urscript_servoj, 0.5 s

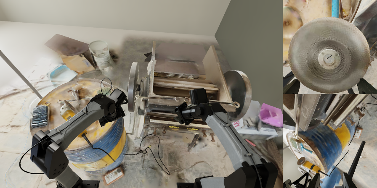R joints 9 83 75 -55 -23 68, 329 -188 201, 36 45 -82, -69 -46 -56, 36. L joints -31 97 88 -68 -15 -59, 325 160 160, 30 11 -95, 48 -88 5, 89. Camera -60 4 838, 64 -1 -77, 2 -100 3
servoj([0.1631, 1.4404, 1.3167, -0.9555, -0.3933, 1.1915]) # right
rq_move(155) # right
servoj([-0.5462, 1.7011, 1.5279, -1.1888, -0.2536, -1.0314]) # left
rq_move(10) # left

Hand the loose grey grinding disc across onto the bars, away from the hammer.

servoj([0.0272, 1.1812, 1.0128, -0.8536, -0.8449, 0.6102]) # right
rq_move(153) # right
servoj([-0.6268, 1.5635, 1.2692, -0.8573, -0.0573, -0.1035]) # left
rq_move(56) # left
